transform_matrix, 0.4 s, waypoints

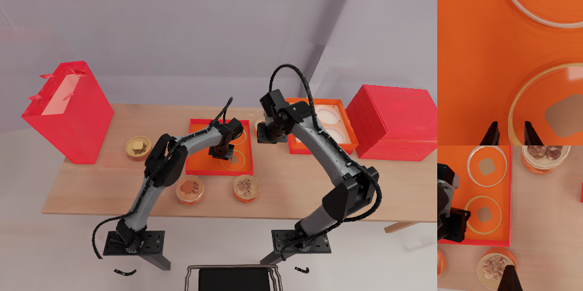R 316 -170 219, 33 10 -94, 1 -100 -10, 0. L 360 -16 21, 18 -4 -98, -21 -98 0, 26. Camera -177 27 909, 56 -3 -83, -1 -100 3
right matrix: 0.945 0.012 0.326 0.316 -0.021 -0.995 0.097 -0.170 0.326 -0.098 -0.940 0.219; gripper: 0.000
left matrix: 0.961 -0.205 0.185 0.360 -0.202 -0.979 -0.035 -0.016 0.188 -0.004 -0.982 0.021; gripper: 0.026

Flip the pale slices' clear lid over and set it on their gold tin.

right matrix: 0.946 0.012 0.325 0.316 -0.020 -0.995 0.097 -0.170 0.325 -0.098 -0.941 0.218
left matrix: 0.960 -0.207 0.186 0.360 -0.204 -0.978 -0.037 -0.016 0.190 -0.003 -0.982 0.021; gripper: 0.008
